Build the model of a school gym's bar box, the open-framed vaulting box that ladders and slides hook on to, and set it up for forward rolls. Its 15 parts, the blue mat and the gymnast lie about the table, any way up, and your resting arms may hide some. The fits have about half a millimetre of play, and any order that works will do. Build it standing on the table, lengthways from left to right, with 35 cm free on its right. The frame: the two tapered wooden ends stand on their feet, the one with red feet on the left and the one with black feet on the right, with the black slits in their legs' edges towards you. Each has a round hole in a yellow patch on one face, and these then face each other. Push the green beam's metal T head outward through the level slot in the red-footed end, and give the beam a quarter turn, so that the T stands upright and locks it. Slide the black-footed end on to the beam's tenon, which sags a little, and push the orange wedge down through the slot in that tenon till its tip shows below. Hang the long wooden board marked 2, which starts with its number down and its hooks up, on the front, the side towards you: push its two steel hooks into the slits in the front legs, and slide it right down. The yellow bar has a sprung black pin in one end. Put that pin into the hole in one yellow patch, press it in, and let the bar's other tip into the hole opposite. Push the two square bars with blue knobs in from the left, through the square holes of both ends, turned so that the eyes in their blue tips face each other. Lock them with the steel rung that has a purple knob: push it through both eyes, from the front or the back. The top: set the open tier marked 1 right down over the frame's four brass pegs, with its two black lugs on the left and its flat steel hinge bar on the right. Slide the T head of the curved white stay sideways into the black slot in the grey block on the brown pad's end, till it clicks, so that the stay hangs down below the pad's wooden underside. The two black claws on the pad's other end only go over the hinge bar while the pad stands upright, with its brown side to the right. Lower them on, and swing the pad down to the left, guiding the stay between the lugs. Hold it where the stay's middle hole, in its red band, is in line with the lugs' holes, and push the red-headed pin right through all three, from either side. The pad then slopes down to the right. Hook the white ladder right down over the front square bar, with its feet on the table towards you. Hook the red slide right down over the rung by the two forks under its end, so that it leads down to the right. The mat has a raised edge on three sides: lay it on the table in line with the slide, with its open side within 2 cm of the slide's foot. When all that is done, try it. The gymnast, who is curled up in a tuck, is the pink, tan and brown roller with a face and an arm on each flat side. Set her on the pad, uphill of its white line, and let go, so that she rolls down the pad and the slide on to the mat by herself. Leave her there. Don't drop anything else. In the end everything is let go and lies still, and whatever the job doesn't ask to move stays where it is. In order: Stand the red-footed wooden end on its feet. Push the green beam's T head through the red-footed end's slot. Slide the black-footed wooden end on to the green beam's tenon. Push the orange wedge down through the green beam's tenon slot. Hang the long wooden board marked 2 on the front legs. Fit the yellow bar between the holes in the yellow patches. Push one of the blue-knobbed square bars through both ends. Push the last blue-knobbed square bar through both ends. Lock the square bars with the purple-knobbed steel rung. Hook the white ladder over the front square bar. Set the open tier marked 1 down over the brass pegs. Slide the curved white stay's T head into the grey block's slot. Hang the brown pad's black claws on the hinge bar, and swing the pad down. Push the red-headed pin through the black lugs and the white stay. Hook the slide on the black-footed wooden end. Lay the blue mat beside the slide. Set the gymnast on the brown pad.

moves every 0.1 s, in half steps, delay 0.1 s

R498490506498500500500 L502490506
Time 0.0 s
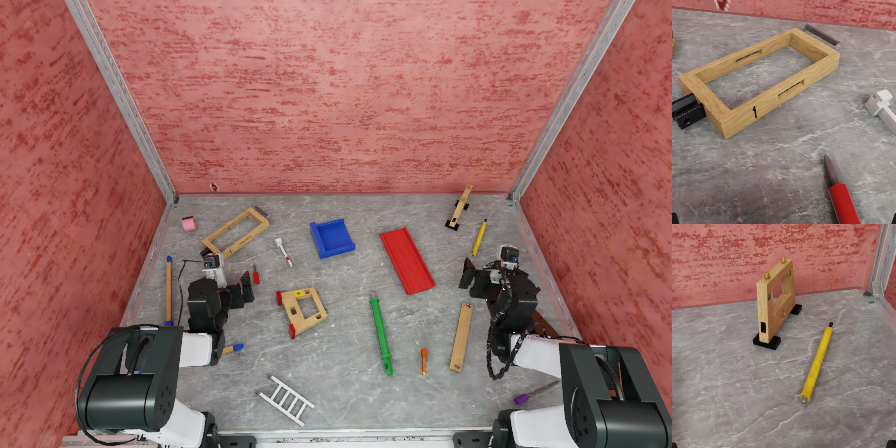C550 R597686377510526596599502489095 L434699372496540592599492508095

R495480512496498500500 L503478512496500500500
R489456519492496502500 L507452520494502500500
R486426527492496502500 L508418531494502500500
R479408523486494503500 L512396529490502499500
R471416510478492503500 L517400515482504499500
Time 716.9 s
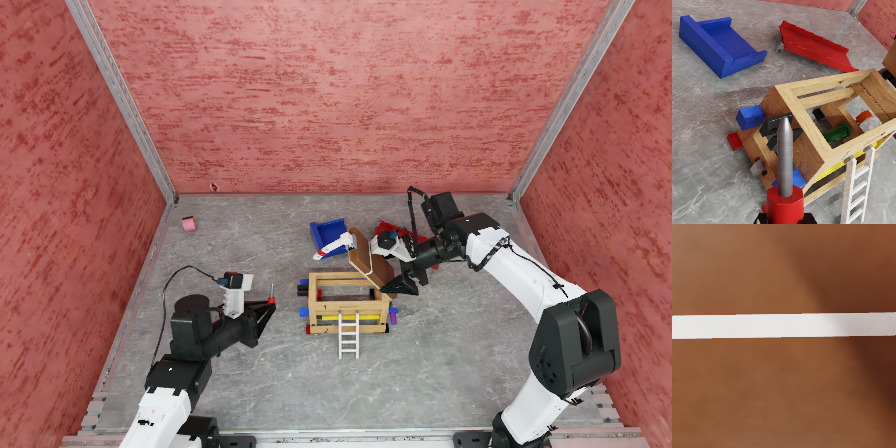C550 R527673358425566499497499600082 L468677341562538568578459452014

R500504498500500492490 L502504498
R500504498500500492490 L502504498
R500504498500502492490 L502504498
R500504500500502492490
R500504498500500492490
R500504498500500492490
R500504498500502492490
R500504498500502492490
R500504498500502492490
R500504500500502492490
R500504498500500492490
R496508500501500484490
R494510502501500476490
R492512502502500470490
R492510502502502470490
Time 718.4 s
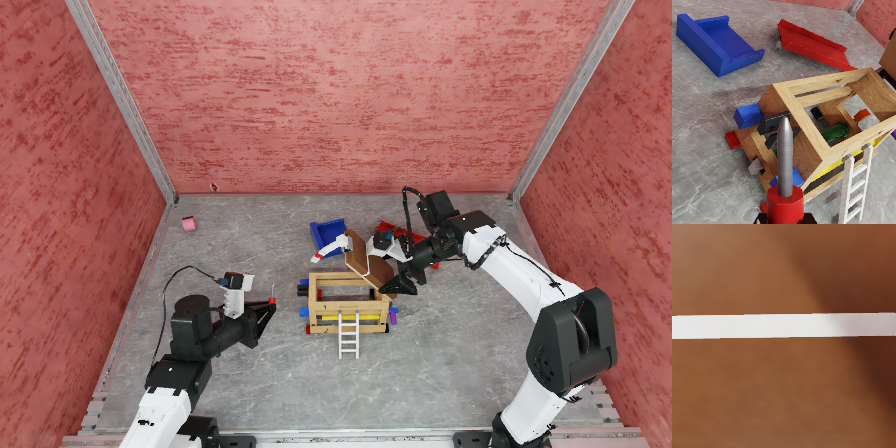C550 R526674358429570498497499600082 L469677341563538568577459452014

R492510502502502470490
R492512502502502470490
R492512502502502472490
R494512500502502472490
R494512500502502472490
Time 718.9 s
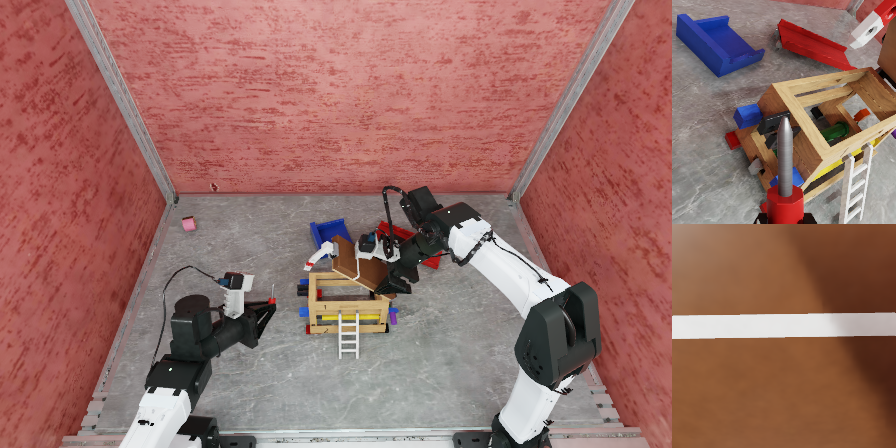C550 R524676358442581498497500600082 L469677341563538568577459452014

R494514500502502470490
R494514500502502470490
R496514500504502470490
R496514500504502470490
R496514500502502470490
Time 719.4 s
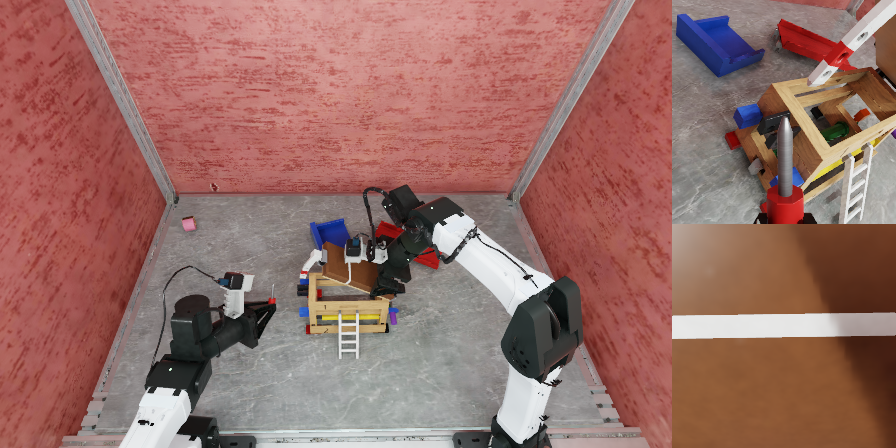C550 R523678358457590499497499600082 L469677341563538568577459452014

R498510500501500478490
R500506500501500486490
R502504500502500492490
R502502500502500494490
hold
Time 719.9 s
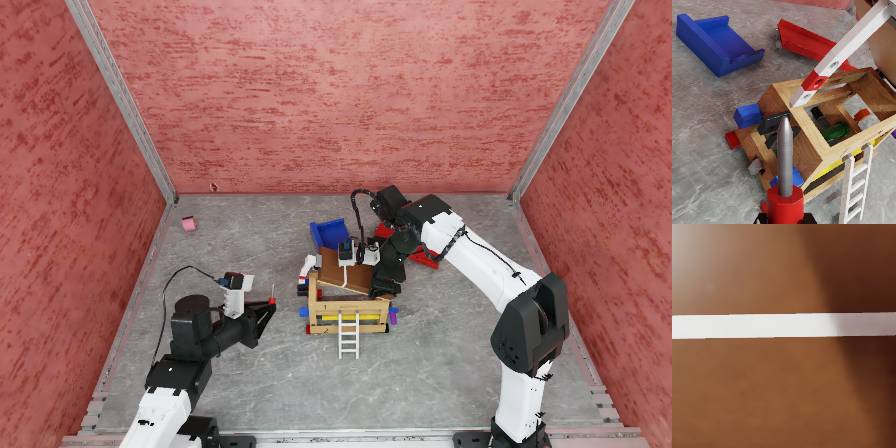C550 R522679358465594499497500600082 L469677341563538568577459452014

L504490498496500498490
L508480496490500495490
L516462493480500491490
L525440491473500484490
L529434488465500482490
L531448482455498482490
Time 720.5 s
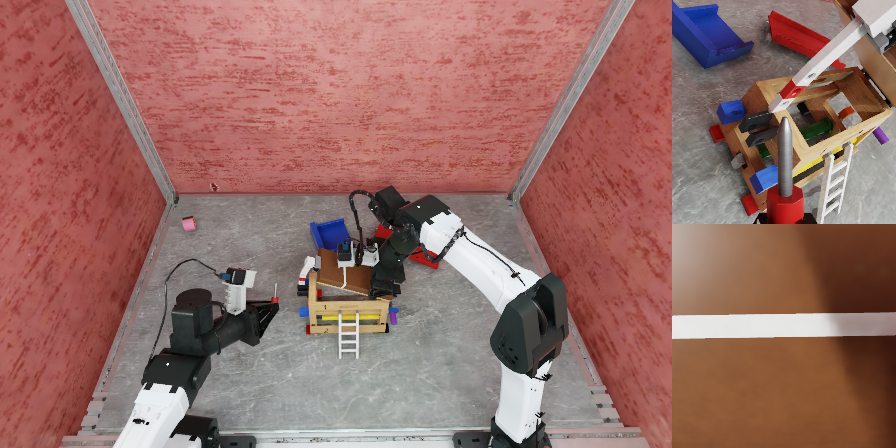C550 R522680358466594499496499600082 L471673339565542563575452454014

L531472476447496483490
L529486474443496485490
L527504479441492489490
L525514483442492491490
L525540491444490495490
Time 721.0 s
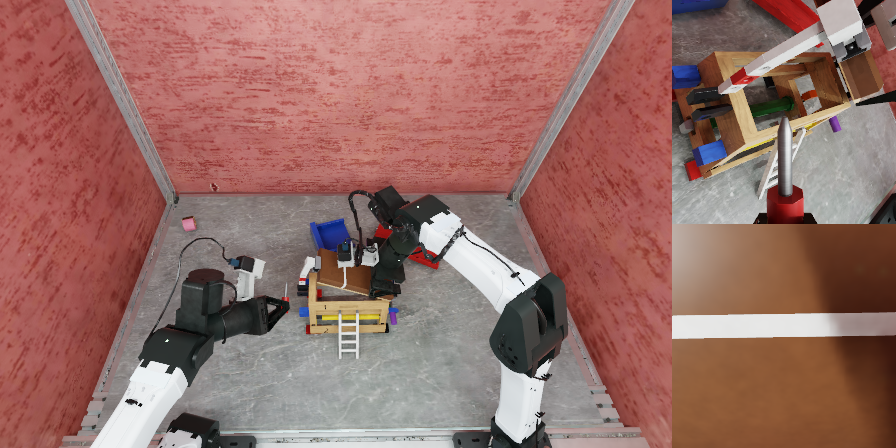C550 R522680358467594500496499600082 L478669336570553548570434471014

L520556497448490497490
L512540503464490498490
L508534506474490499490
L506532506482492501490
L508538506484494501490
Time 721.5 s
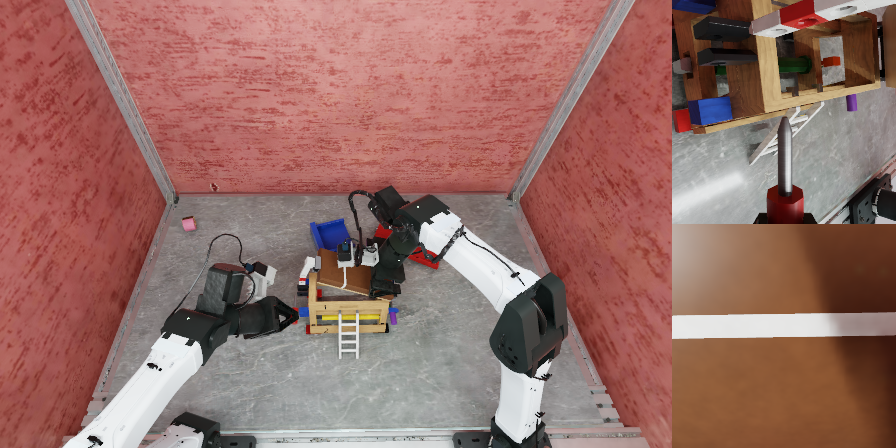C550 R522680358467594500496499600082 L482679335569564533569428493014

L506540506486496501490
L504532506490494501490
L502524508494496502490
L502518508496496502490
L500520508496496502490
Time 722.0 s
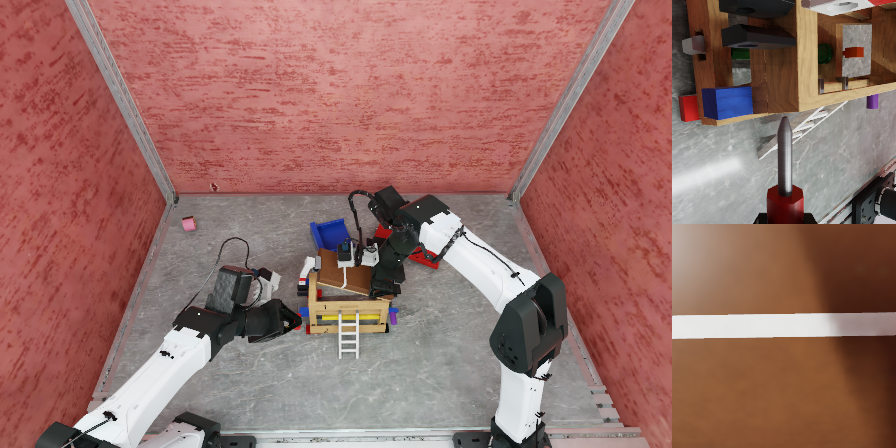C550 R522680358467594500496499600082 L483686335569567528570429499014

L500522506496496502490
L500522504494496502490
L500518504496496502490
L500510504
L500506504
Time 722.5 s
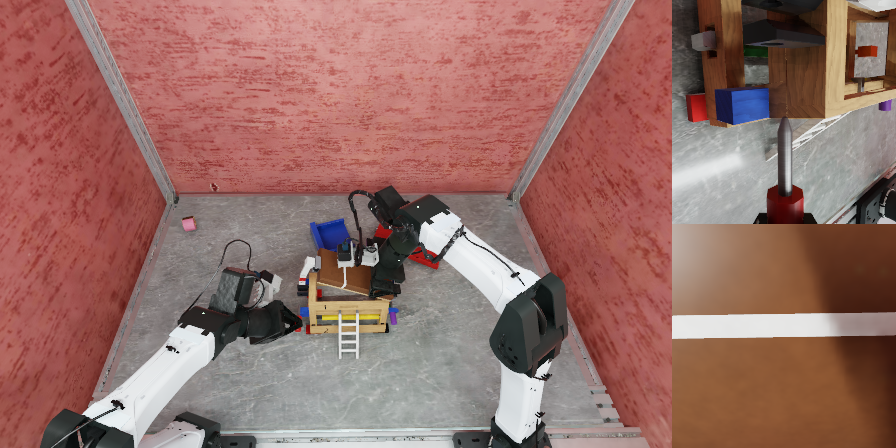C550 R522680358467594500496499600082 L483689335568568527570429501014

L500504504
L500504504
L500504504
L498506504
L498506504
L498506504
L498506504
L498506504
L498504502
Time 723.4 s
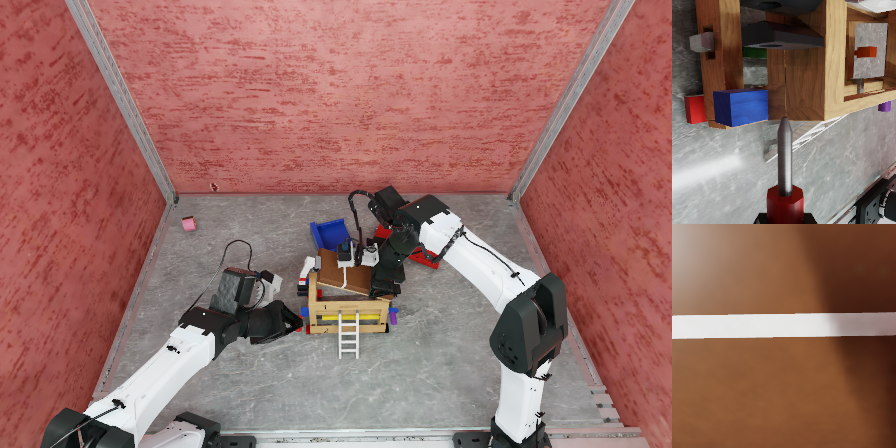C550 R522680358467594500496499600082 L483689335568568527570429501014

hold
hold
hold
L500502506
L499504512
L499504512
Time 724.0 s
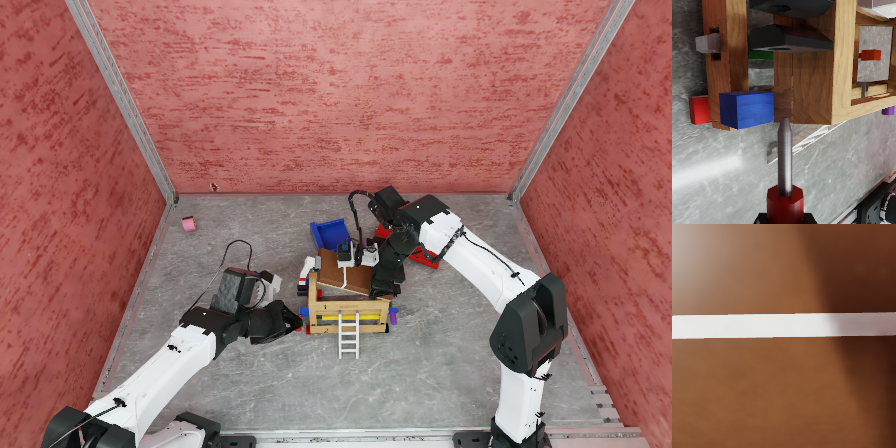C550 R522680358467594500496499600082 L483690336568568527571429502014

L499500516
L501496518
L501494518
L501490520
L501486522
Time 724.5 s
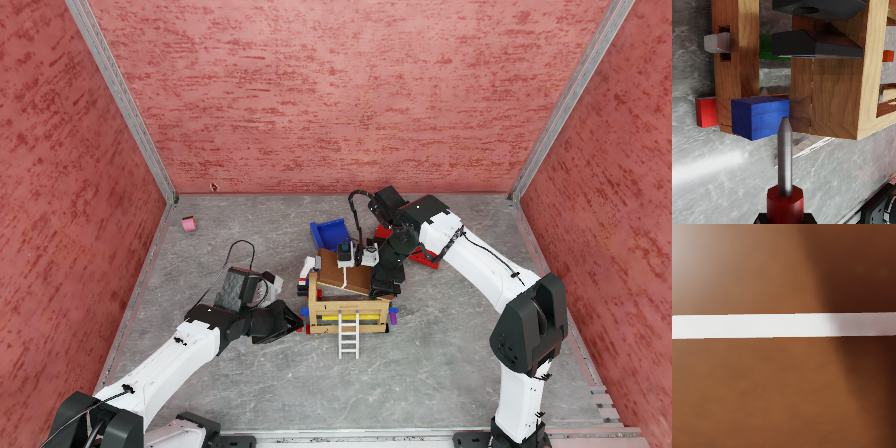C550 R522680358467594500496499600082 L483693336567570526571430504014

L499484526506500498490
L500480528506500498490
L501478526508502496490
L501476520508502496490
L501478516508502496490
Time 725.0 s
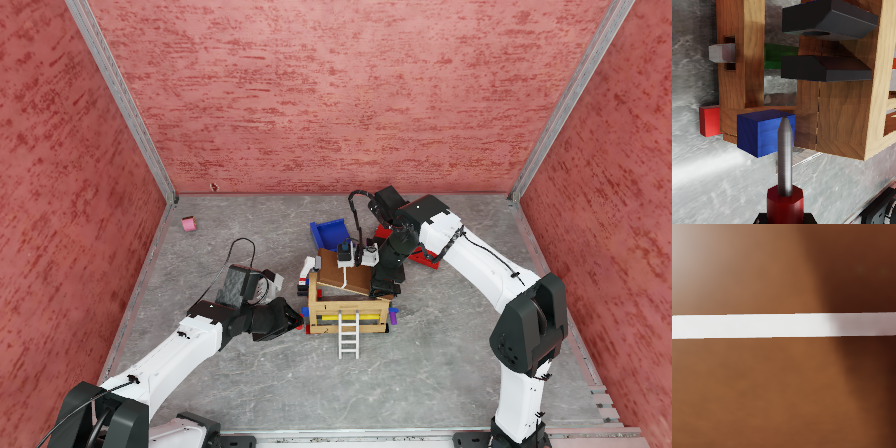C550 R522680358467594500496499600082 L483693338566570526572430505014

L501478514506502496490
L503478512506502496490
L503478512506502496490
L503478512506502496490
L503478512506502496490
L503478512506502496490
L501482510506502496490
L502488506
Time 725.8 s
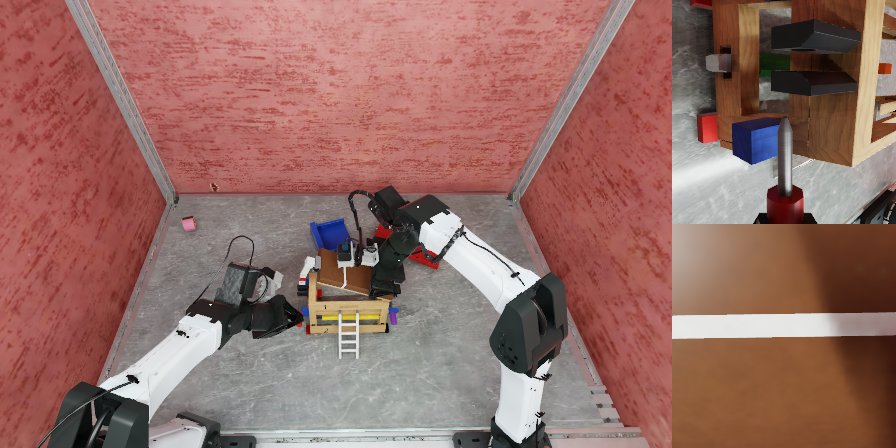C550 R522680358467594500496499600082 L483692340567569527571430504014

L502494500
L502496500
L502496500
L502496500
L502496500
L502496500
L502496500
L502496500
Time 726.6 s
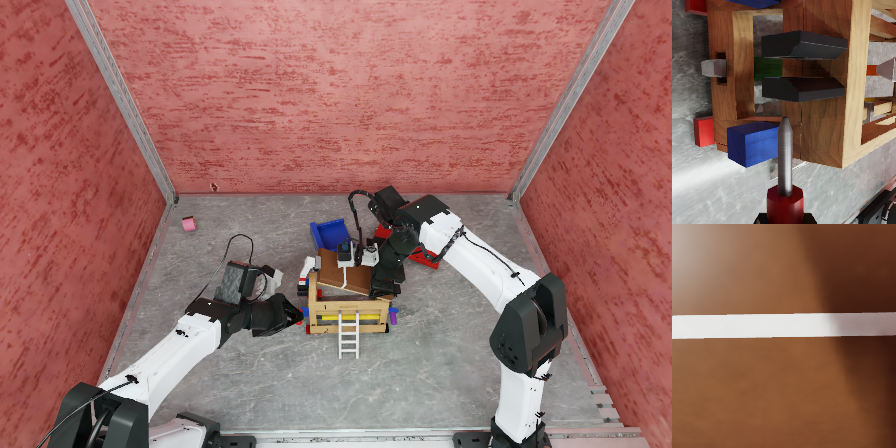C550 R522680358467594500496499600082 L483691340567569527571429503014

hold
hold
R498504500500500494490
R498506500501502490490
R498510500499502484490
R498514496499502480490
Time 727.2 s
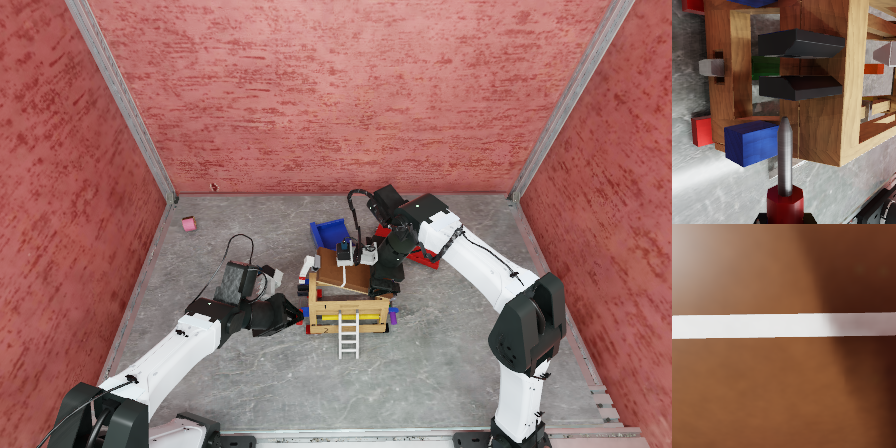C550 R522679359468595501497498600082 L483691340568568527570429503014

R498516494497500480490
R500516494499500480490
R500516494499500480490
R502516494499502480490
R502516494499502480490
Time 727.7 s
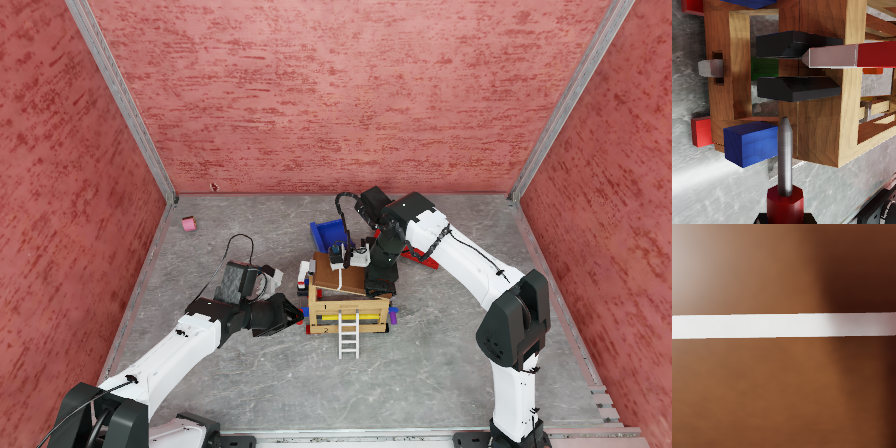C550 R521681359478598501496498600082 L483691340568568527570429503014

R502516494499502480490
R502516494499502480490
R502516494497502478490
R502514494497502484490
R504512494499500488490
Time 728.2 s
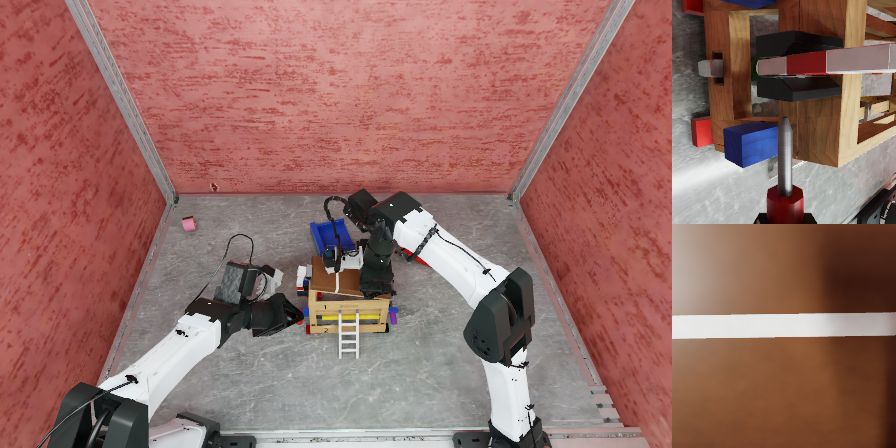C550 R521682359489599501496498600082 L483691340568568527570429503014

R504508494498500494490
R504508494
R504506494
R504506494
R504506494
R504508494
R504506494
R504506494
R504506494
R504506494
R504506494
R504506494
R504506494
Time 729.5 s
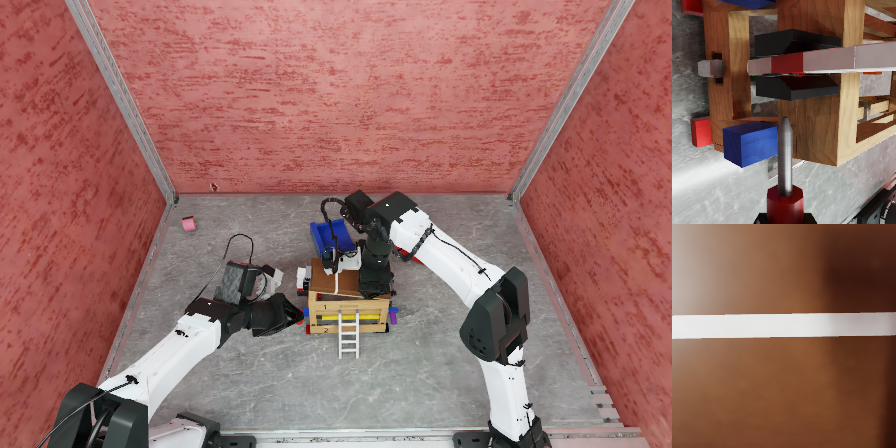C550 R521683359491600502496498600082 L483691340568568527570429503014

R502506496
R502506496
R502506496
R502506496
R502506496
R502506496
R502506496
R502506496
R502506496
R502506496
R502506496
R502506496
R502506496
R502506496
R502506496
R502506496
R502506496
R502506496
R502506496
R502506496
R502506496
R502506496
R502506496
R502504498
R502504498
R502504498
R502502498
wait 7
R500502498500500498490
hold
hold
hold
hold
hold
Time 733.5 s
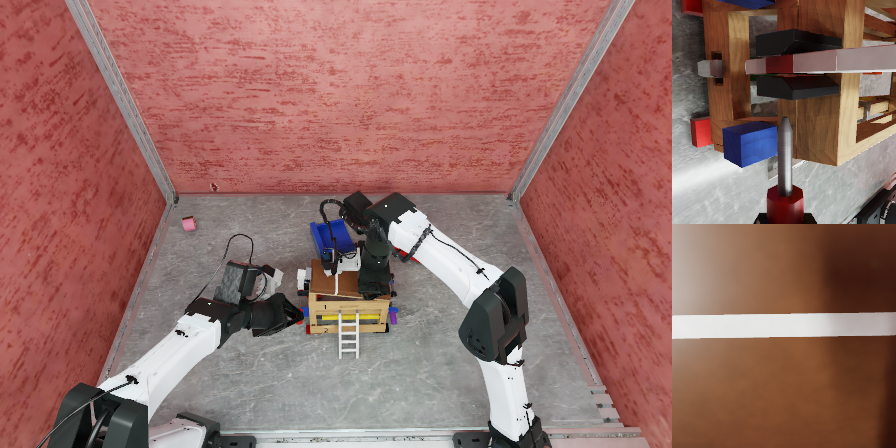C550 R521684358493600502496498600082 L483691340568568527570429503014

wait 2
L500500504
L500500506
L500500508
L498504508
L497508510
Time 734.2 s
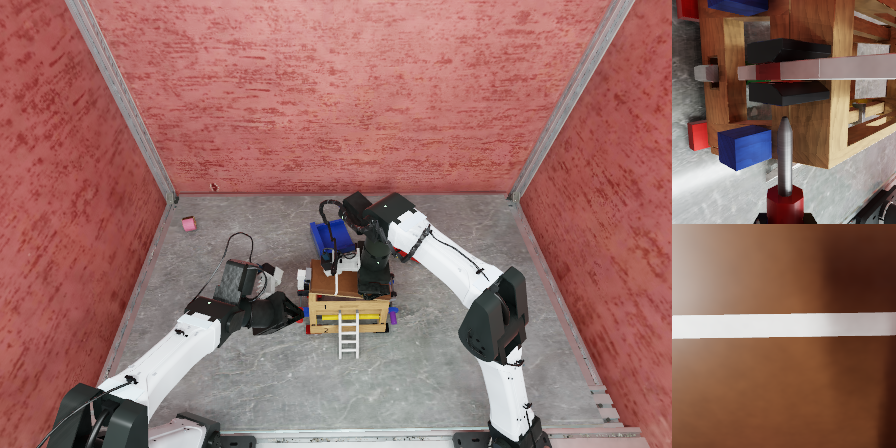C550 R521684358493600502497498600082 L483690341568568528570429502014

L497510510
L499510510
L499508510
L499508510
L497508510
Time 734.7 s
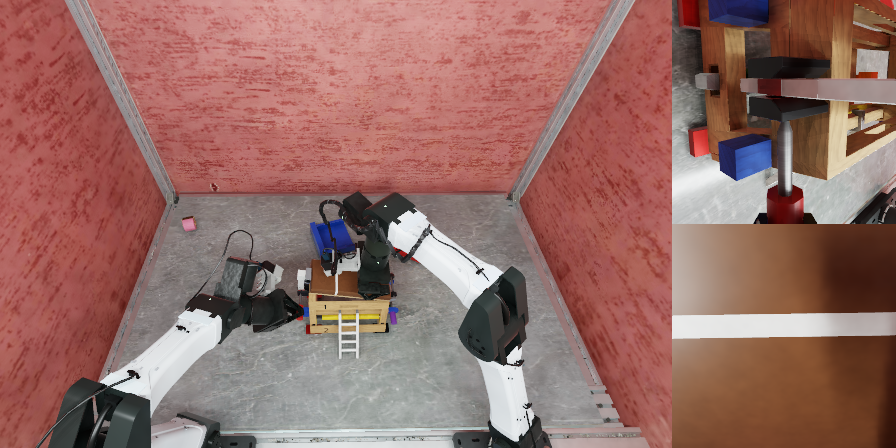C550 R521684358493600502497498600082 L483690342568568528570429502014

L498508508
L498508508
L498508506
L498508506
L498508506
L498508506
L498508506
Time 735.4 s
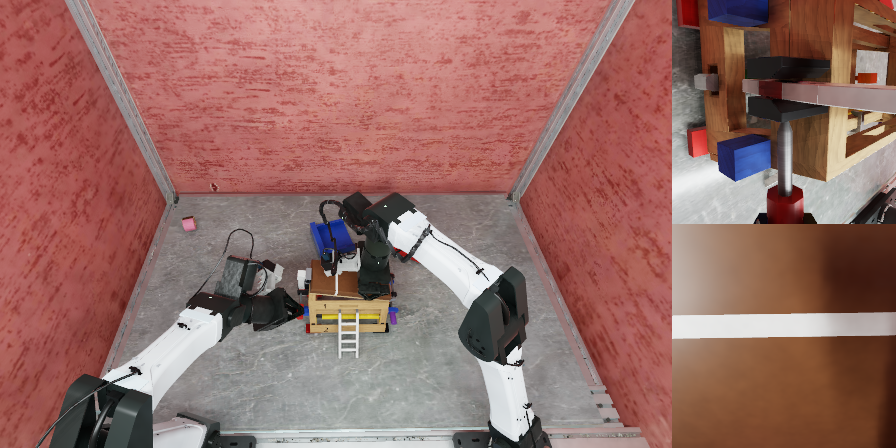C550 R521684358493600501497498600082 L483690343568568528570429502014

L498506504
L500504502
hold
hold
hold
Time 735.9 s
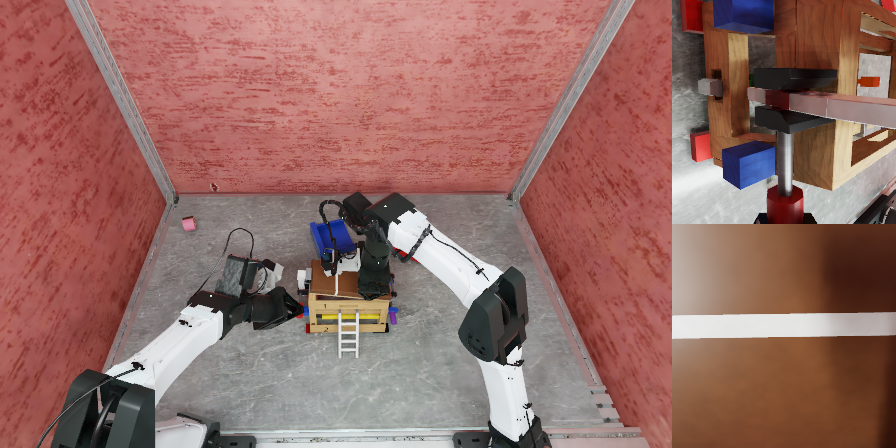C550 R521684358493600501497498600082 L483690344568568528570429503014

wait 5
L500502502
L500502504
L500500508
L499498512
L497498512
L497500512500502500490
L497500510
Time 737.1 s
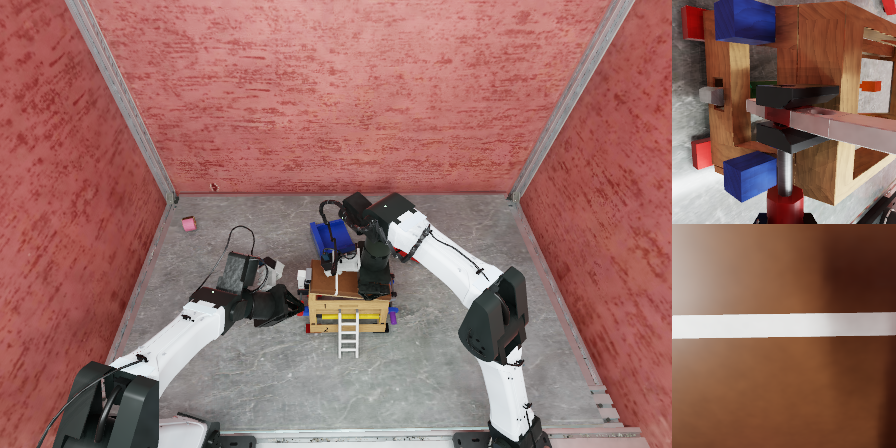C550 R521684358493600501497498600082 L483691346568568527570429502014

L499500510
L498500508
L497500510
L497500510
L498502508
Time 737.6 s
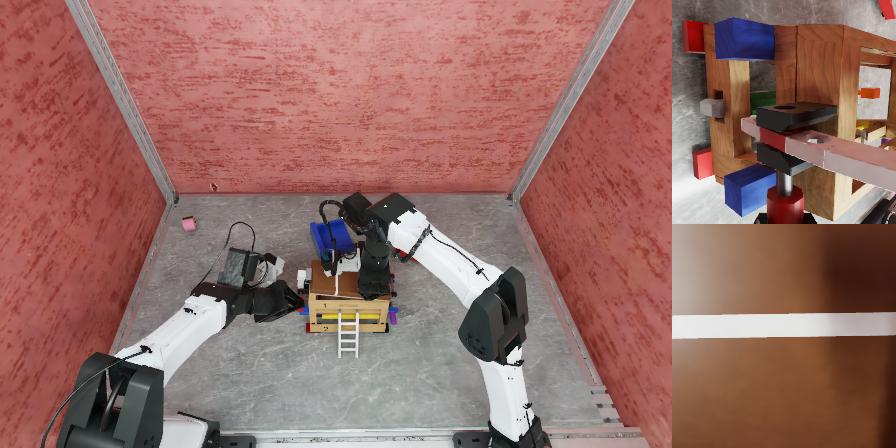C550 R521684358493600501497498600082 L483691348568568527570429501014

L498502508
L498502508
L497502510498502500490
L497500510
L497502510
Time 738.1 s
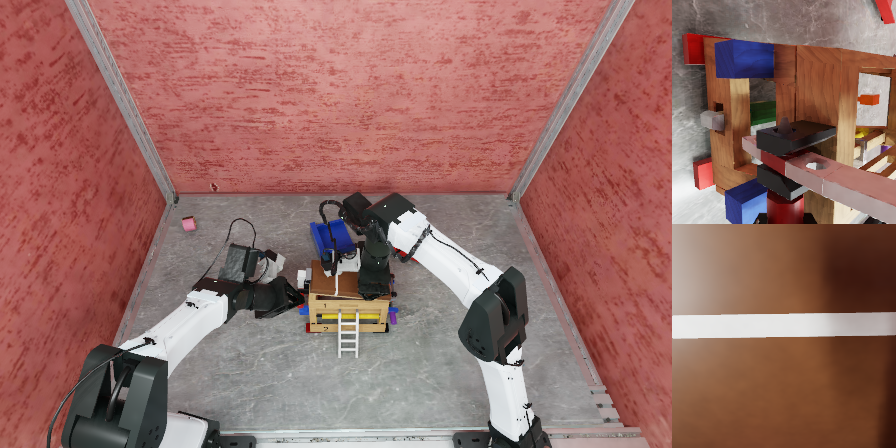C550 R521684358493600501497498600082 L483691351568568527570429501014

L498500506
hold
hold
hold
hold
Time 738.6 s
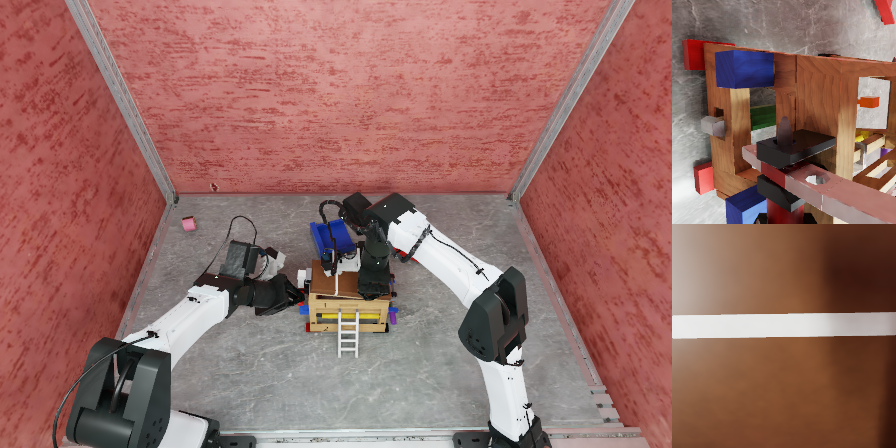C550 R521684358494600501497498600082 L483691352568568526570429501014

R498502500498500500514 L498502500498500500514
R496504500498500500513 L498502500500500502514
R494504502500500500512 L498500500500498502512
R494506502
R494504502 L498502496
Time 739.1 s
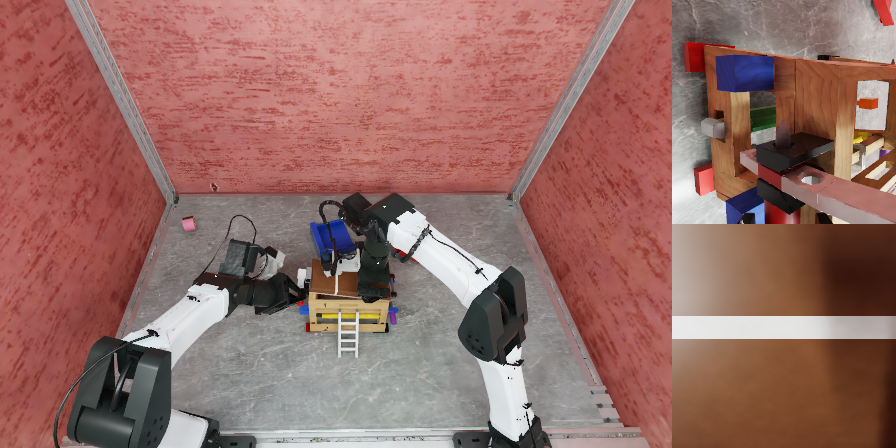C550 R521684358494600501497499600093 L483690352569568526570429501026

R496504502 L498502496
R498498502 L492498496
R498492502 L488494493
R502478506 L477482489
R503464510500502502500 L469470482
R521456525500506504500 L467448476
R538456540498512506500 L472432470502504500500
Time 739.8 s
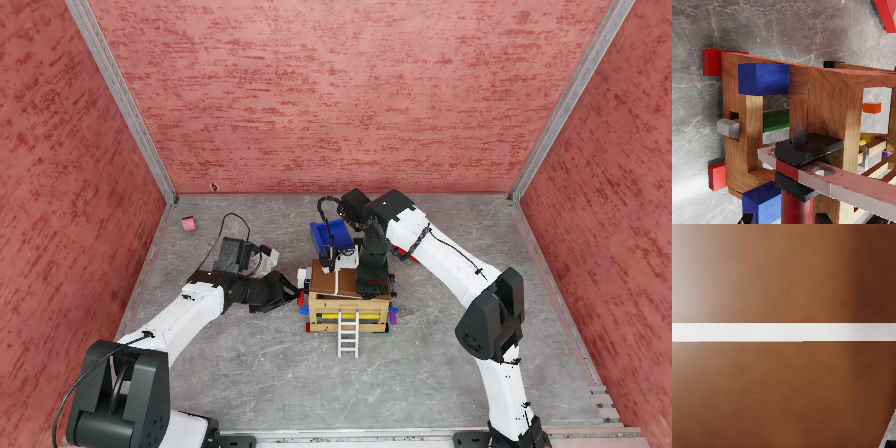C550 R519681359492600503497497600093 L479688353567569528571430502026

R555468555497516510500 L486420467502506502500
R566478566499518510500 L496420464502506504500
R565484564499516512500 L502424462500504506500
R559484563501514514500 L510428460497502512500
R555482563503512516500 L514430459497498516500
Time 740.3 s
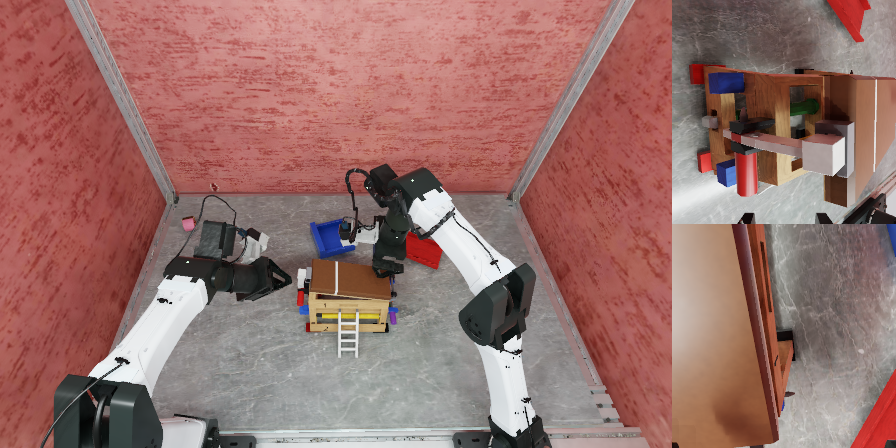C550 R530675371486599505509496600093 L476671352567567532572430497026

R559484563505512514500 L516430459497496522500
R542488546503508512500 L506456464493492518500
R544494544503508510500 L504466468493488524500
R549498549505510512500 L508476468490486528500
R559498559505512512500 L516466471494484534500
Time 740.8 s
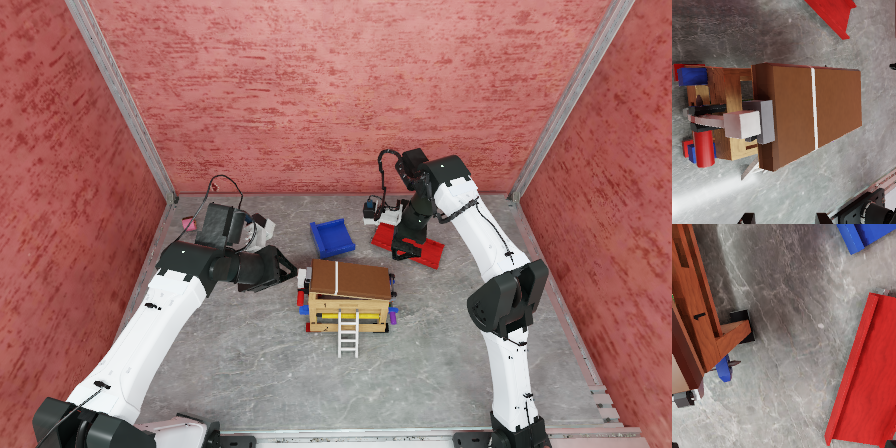C550 R540673381480598509518495598093 L480658348561572533578437494026

R547498551507510510500 L507480478495484526500
R547508553507510510500 L505500488494480530500
R549516549505508510500 L506514492492478534500
R557524557505510512500 L518506497496478538500
R545522549503508510500 L510504499498480530500
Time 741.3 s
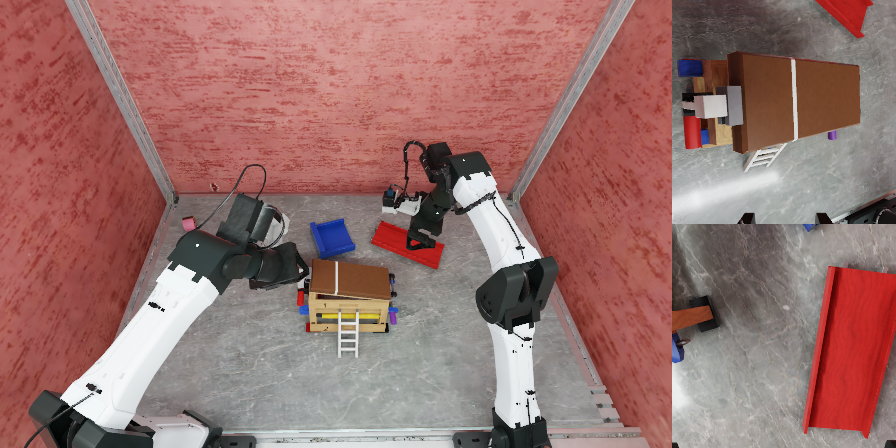C550 R551674390475596513526494596093 L487651346548580535586450496026

R548534547504508508500 L508510502504476530500
R544542544502506508500 L514516505506474532500
R549548549503508510500 L528514510510476535500
R538538542504506508500 L518512509508480529500
R544548538502506506500 L520516509516476529500
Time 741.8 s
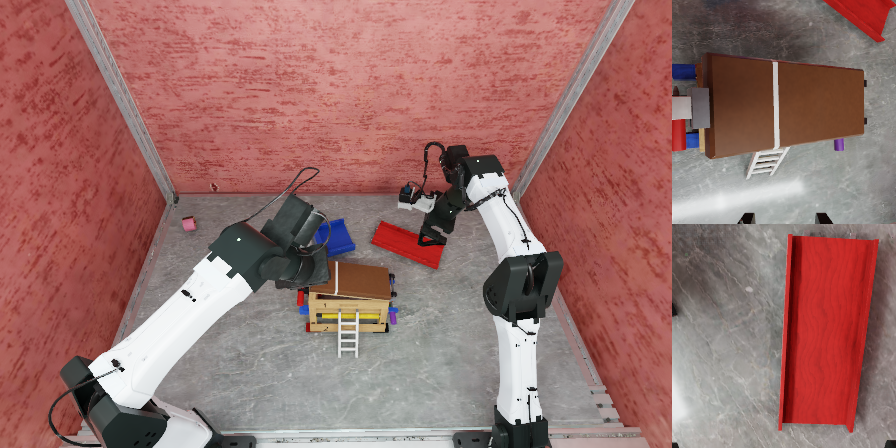C550 R561681397472595514533496594093 L497651346534585540593464498026

R542554538502506506500 L532518508522474531500
R540556534500506508500 L542516506524476531500
R536554530500506506500 L552520505527478527500
R529544526500504506500 L546520507531476526500
R521534519502502506500 L550518507537476524500
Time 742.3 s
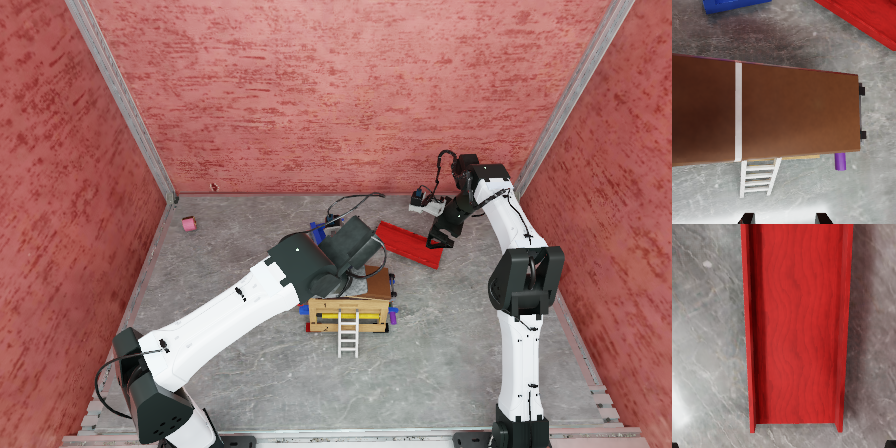C550 R569691402471595513537499593093 L509656345518585549598479500026

R513522515 L558518501539480520500
R509514511 L558522497541480518500
R507506510 L554522495541482516500
R506504508 L532510502536482510500
R506504506 L530514500534484508500
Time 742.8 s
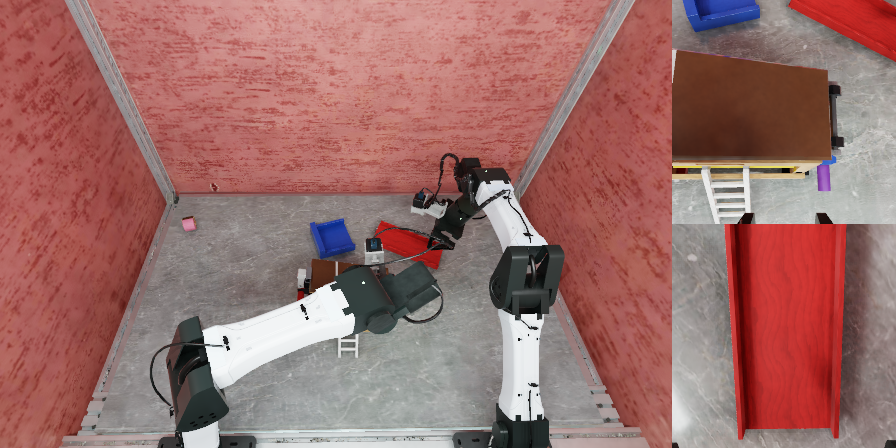C550 R570694403470594513538499593093 L525664341507577563600490501026

R508504506 L530518494536486508500
R508504506 L541532486536488510500
R508504506 L531530486530492510500
R508506506 L521532489528492510500
R508504506 L508526494526492507500
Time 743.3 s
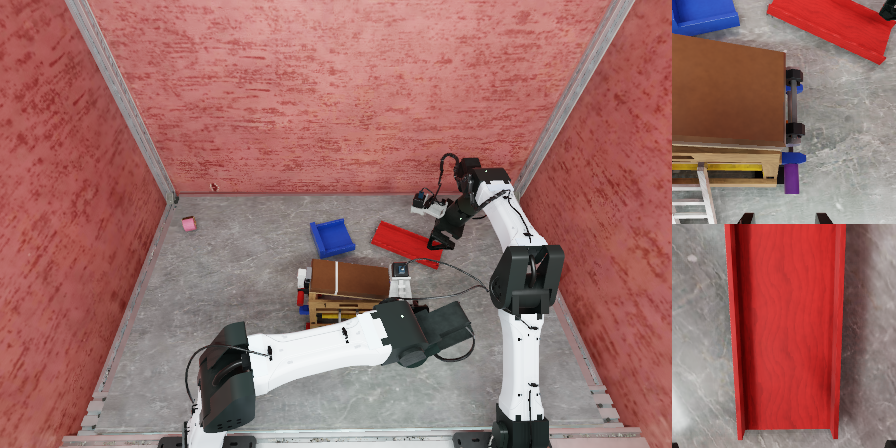C550 R570694403470594513538499593093 L535671337505569572600493500026

R508504506 L502532496525490511500
R508504506 L500540492521492513500
R508504506 L499538490519494513500
R508504506 L490524493517494511500
R508504506 L486518497517494511500
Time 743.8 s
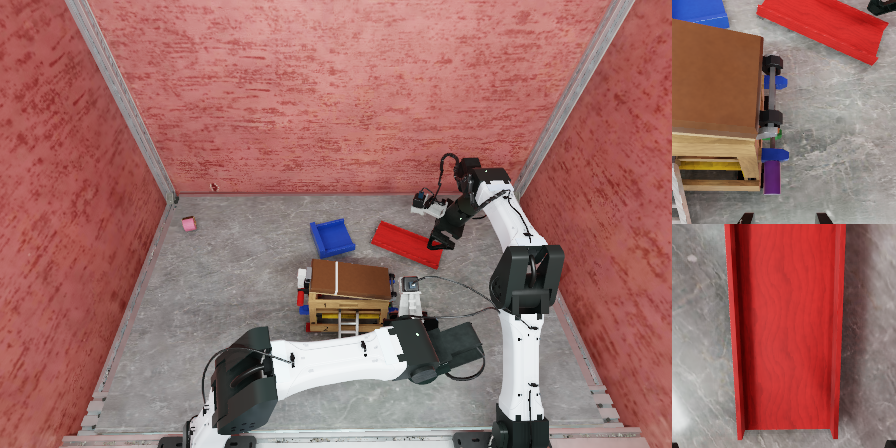C550 R570694403470594513538499593093 L539676336503564577600493501026

R508504506 L484516499517494511500
R508504506 L484522497515494513500
R504504506 L484526495515494515500
R500500504 L484526495513494515500
R500500504 L482524495513496513500
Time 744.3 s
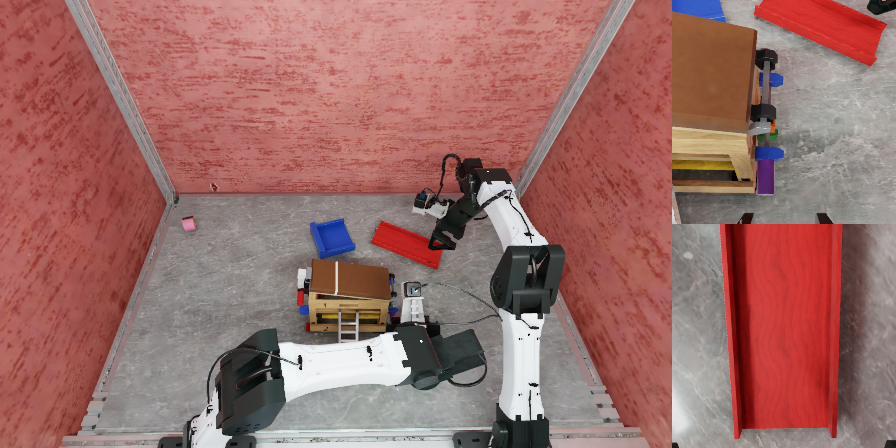C550 R571695403469594513538499592093 L541679335503562579600494501026

L480516497513496513500
L478512497513496513500
L478506499513496513500
L478506497513496513500
L478506499511496513500
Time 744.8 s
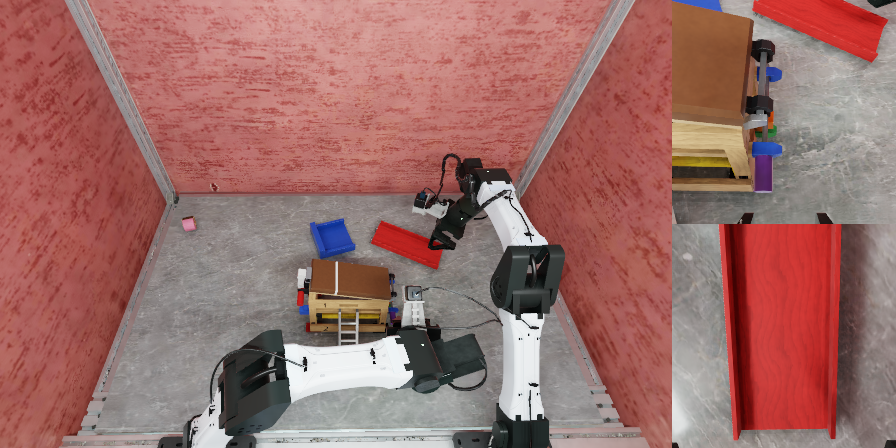C550 R571695404469594514538499592093 L541681335503561579600494501026

L476506499511496513500
L476506497511496513500
L476506497511496513500
L476506499511496513500
L476506497511496513500
L476506497511496513500
L476506499511496513500
L476506497511496513500
L476506497511496513500
L476506497511496513500
L476506499511496513500
L476506497511496513500
L480502499511496511500
L482500501509496511500
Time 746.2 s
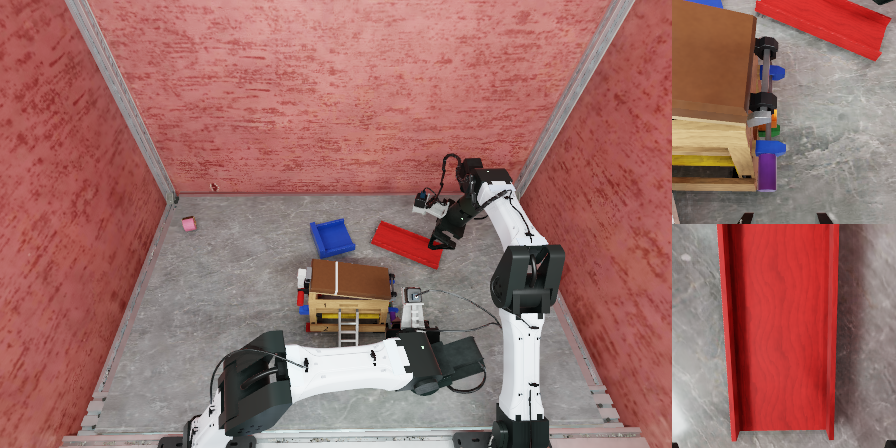C550 R571695404469594514538499592093 L541681335502560580600495501026

L482500501509496511500
L482500501510496509500
L482500501510496509500
L482502501510496509500
L482502501508496508500
L482502499508496508500
L484500499508496508500
L484500499508496508500
R490522503 L484500499507496510500
R480542507 L484500499507496510500
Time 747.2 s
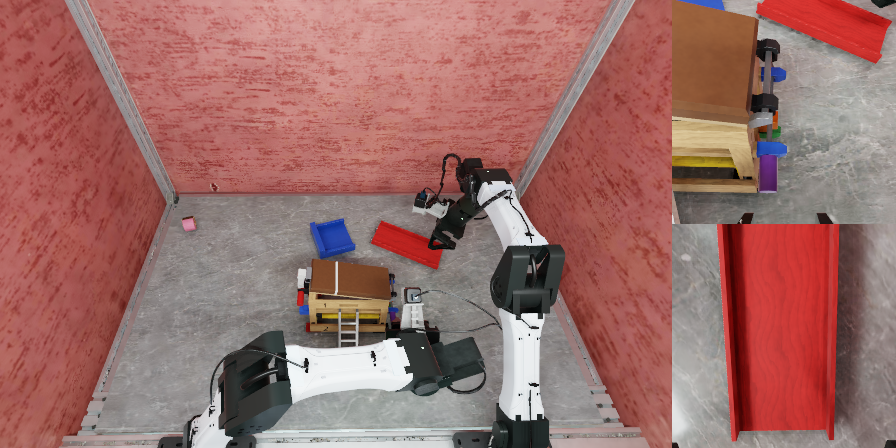C550 R571695404469594514538499592093 L540681335501560580600495502027

R480544505 L484500499507496510500
R480542507 L486498501510496509500
R473536509 L486496501510498509500
R472534506 L486496501510498509500
R474532505 L486496501510498509500
